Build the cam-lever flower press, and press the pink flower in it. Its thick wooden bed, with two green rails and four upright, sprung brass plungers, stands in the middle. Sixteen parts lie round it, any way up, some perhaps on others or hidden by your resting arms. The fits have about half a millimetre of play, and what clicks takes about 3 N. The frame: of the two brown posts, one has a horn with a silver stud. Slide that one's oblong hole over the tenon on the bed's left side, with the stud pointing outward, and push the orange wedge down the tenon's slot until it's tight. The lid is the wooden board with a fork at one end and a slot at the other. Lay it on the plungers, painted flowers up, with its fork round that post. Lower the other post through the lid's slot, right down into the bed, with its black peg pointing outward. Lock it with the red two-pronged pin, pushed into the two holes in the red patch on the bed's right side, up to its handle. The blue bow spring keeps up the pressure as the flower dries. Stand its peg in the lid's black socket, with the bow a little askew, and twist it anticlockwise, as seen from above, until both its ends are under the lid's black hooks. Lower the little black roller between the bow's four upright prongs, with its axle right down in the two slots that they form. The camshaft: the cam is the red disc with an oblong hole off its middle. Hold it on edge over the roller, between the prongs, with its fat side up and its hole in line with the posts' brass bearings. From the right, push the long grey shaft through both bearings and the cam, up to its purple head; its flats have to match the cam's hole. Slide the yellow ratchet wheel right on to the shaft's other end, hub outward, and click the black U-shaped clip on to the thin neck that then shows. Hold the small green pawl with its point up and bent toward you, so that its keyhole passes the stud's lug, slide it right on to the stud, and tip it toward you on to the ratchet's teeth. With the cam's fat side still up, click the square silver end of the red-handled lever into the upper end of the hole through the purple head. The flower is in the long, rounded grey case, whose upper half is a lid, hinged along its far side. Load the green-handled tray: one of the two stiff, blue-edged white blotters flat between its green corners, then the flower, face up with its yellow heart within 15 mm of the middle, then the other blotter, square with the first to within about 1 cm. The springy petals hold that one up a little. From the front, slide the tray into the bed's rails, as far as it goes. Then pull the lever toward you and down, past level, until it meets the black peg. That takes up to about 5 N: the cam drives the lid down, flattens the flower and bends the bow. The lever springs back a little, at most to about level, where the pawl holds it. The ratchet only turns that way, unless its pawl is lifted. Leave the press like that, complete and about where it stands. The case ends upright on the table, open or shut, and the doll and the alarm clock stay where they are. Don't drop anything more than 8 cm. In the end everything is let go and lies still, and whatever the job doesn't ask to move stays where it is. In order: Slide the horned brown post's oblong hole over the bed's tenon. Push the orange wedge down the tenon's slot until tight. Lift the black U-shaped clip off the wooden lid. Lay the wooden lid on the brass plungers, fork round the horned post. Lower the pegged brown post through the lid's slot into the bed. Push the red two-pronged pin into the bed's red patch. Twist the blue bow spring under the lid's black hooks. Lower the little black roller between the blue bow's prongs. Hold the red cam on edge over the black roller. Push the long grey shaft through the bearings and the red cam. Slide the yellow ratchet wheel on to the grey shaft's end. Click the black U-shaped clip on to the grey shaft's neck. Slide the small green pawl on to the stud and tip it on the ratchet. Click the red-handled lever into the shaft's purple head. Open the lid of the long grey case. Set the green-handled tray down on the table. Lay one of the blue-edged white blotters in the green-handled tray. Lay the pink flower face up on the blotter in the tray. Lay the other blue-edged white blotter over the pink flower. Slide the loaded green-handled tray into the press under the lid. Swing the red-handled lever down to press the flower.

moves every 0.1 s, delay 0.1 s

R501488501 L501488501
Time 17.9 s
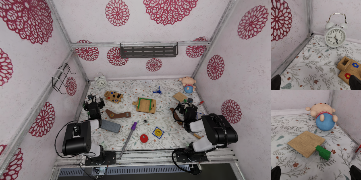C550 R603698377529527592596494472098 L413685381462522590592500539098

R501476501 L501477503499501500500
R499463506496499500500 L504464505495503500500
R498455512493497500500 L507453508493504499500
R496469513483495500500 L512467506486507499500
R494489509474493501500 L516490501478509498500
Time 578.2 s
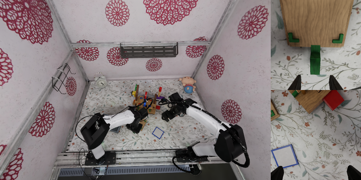C550 R554695345479596520579505561090 L495711327500600501587501452041

R484522473491492491500 L490472511502497495500
R486523469491491490500 L482474519503496494500
R488523469491492489500 L478477520503496494500
R491522468492492489500 L475478523505497493500
R494520470493493488500 L474479524506497492500
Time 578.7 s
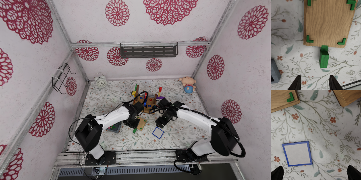C550 R544703336485598509569504572090 L491703334507600505591495458041

R495520469494492488500 L470479527507497491500
R499515476495495490500 L478485518506499493500
R503513480496496491500 L477487516507500494500
R505511482496497491500 L475487516508500494500
R504512480496496491500 L469484521510498492500
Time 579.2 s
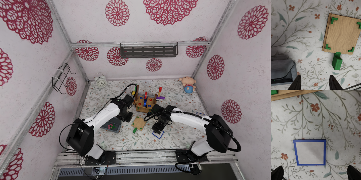C550 R540708328492600504562501578090 L481697343515598513593490465041

R505510483496497492500 L476486517508499494500
R508506488497499493500 L477486515509500495500
R510504492498501494500 L474486514510500496500
R510503493498501495500 L467483517512498495500
R509503493498501495500 L474485513511499496500
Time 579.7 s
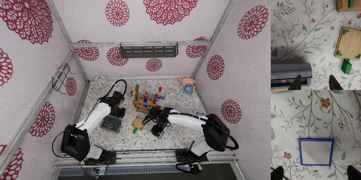C550 R539709325496600502560501580090 L468691351520595524595487472041

R509503493498500495500 L476486511511500497500
R508503494499500496500 L477488508511501498500
R506503496 L474488508511500498500
R504502498 L476487508511499499500
L485489507509501499500
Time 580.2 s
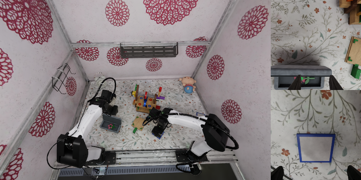C550 R541710324500600501560499580090 L458686355521591536596488476041

L488492505508502499500
L489493504507502499500
L489493503507501500500
L491493502507501500500
L492493502506501500500
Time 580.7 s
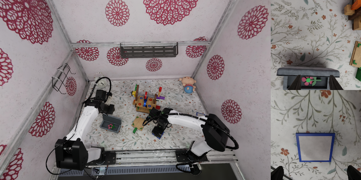C550 R542710324500600501560499580090 L453684356521589541596488476041

L491494502506501500500
L491494503506501500500
L493494502506501500500
L496495501505502500500
L499496500504502500500
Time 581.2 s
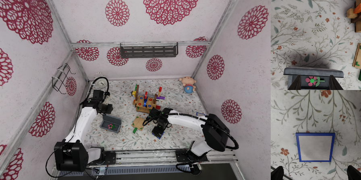C550 R542710324500600501560499580090 L450683357520588544597489477041

L499497500504502500500
L499497500504501500500
L499497500504501500500
L499497501503501500500
L500498502
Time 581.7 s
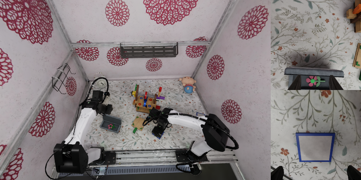C550 R542710324500600501560499580090 L450682357520586546597490476041

hold
hold
hold
hold
hold
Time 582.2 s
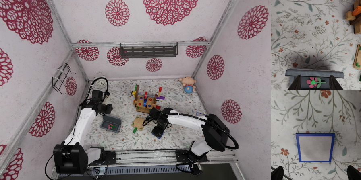C550 R541710324500600501560499580090 L450682357521586547596490475041

R499508500
R499516500
R499519501
R498519502
R497518503
R498516502
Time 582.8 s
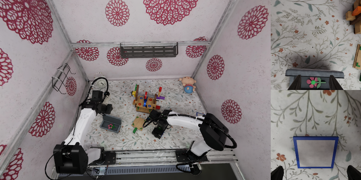C550 R542716323500600501560499580090 L450682357521586547596490475041

R498511502
R499510501
R498511501
R500513500
R500514500
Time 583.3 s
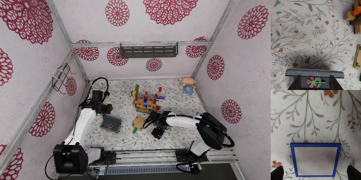C550 R541719324499600502560499580090 L450682357521586547596490475041

R500510501
R499506501
R500504501
R500504500
R501504500
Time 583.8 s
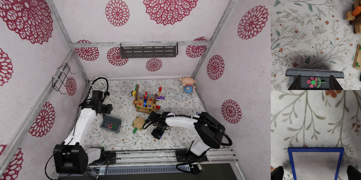C550 R541721324499600502560499580090 L450682357521586547596490475041

R501504500
R501503499
hold
hold
hold
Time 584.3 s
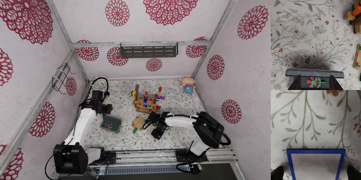C550 R541721324499600501560499580090 L450682357521586547596490475041

R500500500500500500460
R500500500500500500460
R500500500500500500460
R500500500500500500460
R500500500500500500460
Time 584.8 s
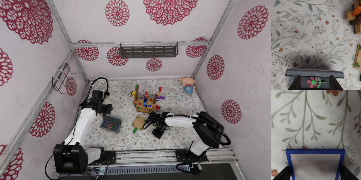C550 R541722324500600501560499580069 L450682357521586547596490475041

R500500500500500500460
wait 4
R499488501
R499476502
R485464511500499500490
R471457519501497501490
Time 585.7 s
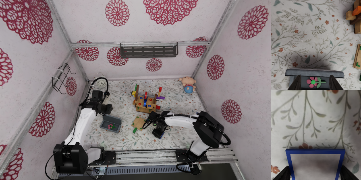C550 R541718324501600500560499580069 L450682357521586547596490475041

R464461523501495501490
R467474519499494499490
R473483514497494496490
R484488508497495496490
R480491510498494498490
